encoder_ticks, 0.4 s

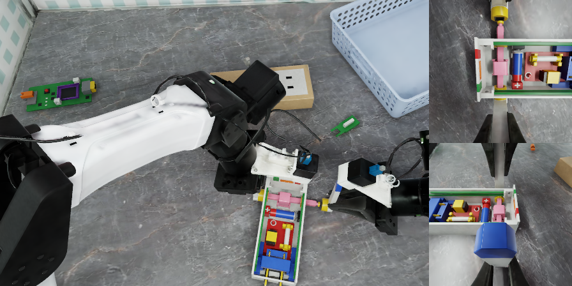R joints 9 93 28 1 -56 -60, 244 -130 45, 12 85 -51, 99 -14 1, 17. L joints -44 112 82 -52 12 56, 264 10 73, -4 -25 -97, -99 15 1, 16. Camera -1 5 713, 47 11 -88, 6 -99 -9
2145,3108,2371,2056,1408,1364,17,1553,3317,2980,1456,2186,2682,16

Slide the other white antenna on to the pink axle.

2182,3116,2360,2123,1424,1427,11,1553,3317,2980,1456,2186,2682,6
